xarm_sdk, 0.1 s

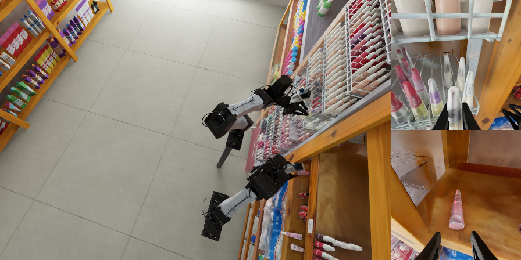R 334 91 33, 90 28 -33, 30 -95 1, 39. L 257 310 250, 97 -16 -16, -17 -99 0, 17. Camera -101 -240 1019, -12 37 -92, 95 30 0
right.set_servo_cartesian([334.4, 91.3, 32.7, 178.2, -70.5, 19.2])
right.set_gripper_position(352)
left.set_servo_cartesian([257.3, 310.3, 250.1, 179.2, -80.9, -8.8])
left.set_gripper_position(154)

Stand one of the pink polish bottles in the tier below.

right.set_servo_cartesian([347.1, 96.0, 24.5, 178.2, -70.5, 20.2])
right.set_gripper_position(358)
left.set_servo_cartesian([265.3, 314.0, 255.7, 198.8, -81.6, -27.2])
left.set_gripper_position(0)
